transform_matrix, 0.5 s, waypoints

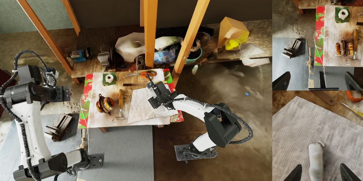R 321 -127 62, 47 20 -86, 52 -85 9, 63. L 275 350 302, 47 -1 -88, -2 -100 0, 94. Camera -85 8 904, 50 -2 -87, -9 -100 -3
right matrix: 0.712 0.522 0.470 0.321 0.490 -0.848 0.199 -0.127 0.503 0.089 -0.860 0.062; gripper: 0.063
left matrix: 0.884 -0.021 0.467 0.275 -0.019 -1.000 -0.010 0.350 0.467 0.000 -0.884 0.302; gripper: 0.094

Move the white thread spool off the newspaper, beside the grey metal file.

right matrix: 0.690 0.540 0.483 0.324 0.504 -0.836 0.216 -0.123 0.520 0.094 -0.849 0.033; gripper: 0.062
